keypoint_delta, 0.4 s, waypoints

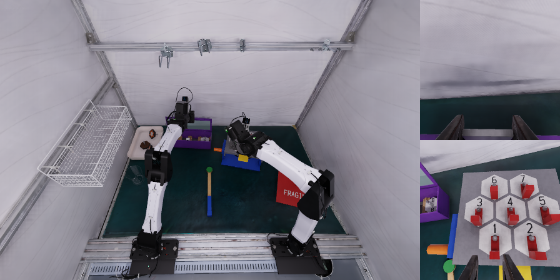R 144 633 541, 9 69 72, 97 10 -21, 25. L -138 683 810, 6 47 88, 100 0 -7, 45. Camera 887, 0 75 66, 100 0 0

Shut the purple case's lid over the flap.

R500500500504500499496499501 L500500478497492503506493503
